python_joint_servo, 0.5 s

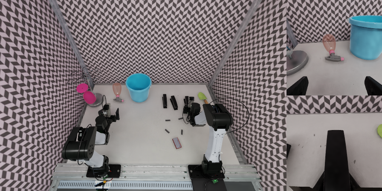R joints 1 124 45 54 2 1, 492 -304 12, 90 -3 -43, -3 -100 0, 31. L joints 2 88 13 67 6 2, 372 300 133, 98 -7 -16, -8 -100 -2, 93. Camera -120 53 885, 64 2 -77, 1 -100 -2
right.servo_j([0.014, 2.170, 0.788, 0.944, 0.039, 0.021])
right.gripper.move(0.031)
left.servo_j([0.044, 1.533, 0.225, 1.161, 0.106, 0.035])
left.gripper.move(0.093)

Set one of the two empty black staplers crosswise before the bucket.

right.servo_j([0.004, 1.998, 0.691, 0.863, 0.009, 0.001])
right.gripper.move(0.019)
